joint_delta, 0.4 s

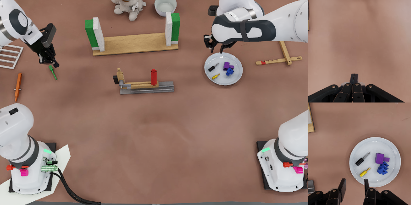R joints 14 0 15 -134 2 133 31, 428 -272 179, 0 0 -100, -4 -100 0, 37. L joints 34 7 -34 -140 -20 128 106, 410 456 107, -26 -36 -90, -96 5 26, 0. Camera -298 -1 1232, 41 1 -91, -1 -100 -1

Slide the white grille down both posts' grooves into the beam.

R499502500502499500500499 L538492534507525501581500
